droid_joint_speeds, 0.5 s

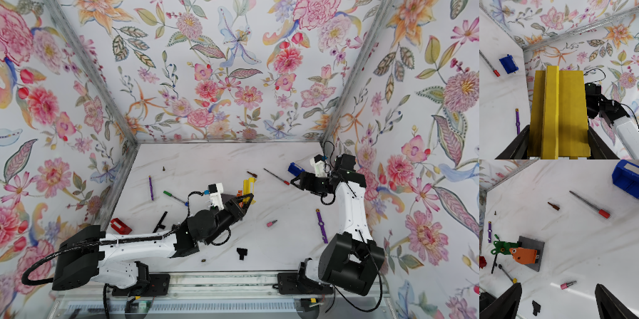R joints -21 79 68 -59 -39 -7, 313 -308 214, 48 49 -72, 4 -84 -55, 76. L joints -70 82 44 37 -23 -72, 212 -90 285, 68 -73 -1, -22 -22 95, 52. Camera -120 -61 901, 64 0 -77, -1 -100 0

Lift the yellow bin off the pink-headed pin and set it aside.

[0.39, -0.07, 0.10, 0.10, -0.04, 0.52, 0.18, -0.02, -0.19, -0.17, 0.20, -0.09, -0.32, 0.88]
